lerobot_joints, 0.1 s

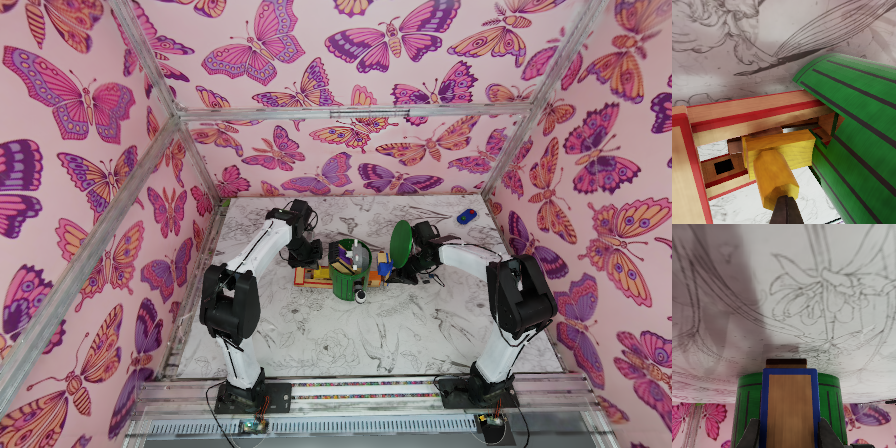R joints 17 106 66 -34 -35 115, 331 -101 54, 3 63 -78, -100 5 0, 31. L joints -18 107 90 -67 19 -21, 338 134 121, -1 -35 -94, 4 -94 35, 0. Camera -105 73 888, 62 0 -78, -2 -100 -1
{"right_j1.pos": 17.2, "right_j2.pos": 106.0, "right_j3.pos": 65.9, "right_j4.pos": -34.3, "right_j5.pos": -35.5, "right_j6.pos": 114.8, "right_grip.pos": 33, "left_j1.pos": -17.9, "left_j2.pos": 107.3, "left_j3.pos": 90.5, "left_j4.pos": -67.2, "left_j5.pos": 19.3, "left_j6.pos": -21.2, "left_grip.pos": 0}

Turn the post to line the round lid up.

{"right_j1.pos": 17.3, "right_j2.pos": 106.2, "right_j3.pos": 67.7, "right_j4.pos": -33.6, "right_j5.pos": -37.7, "right_j6.pos": 114.0, "right_grip.pos": 0, "left_j1.pos": -18.1, "left_j2.pos": 109.8, "left_j3.pos": 88.7, "left_j4.pos": -68.3, "left_j5.pos": 16.4, "left_j6.pos": -20.7, "left_grip.pos": 0}
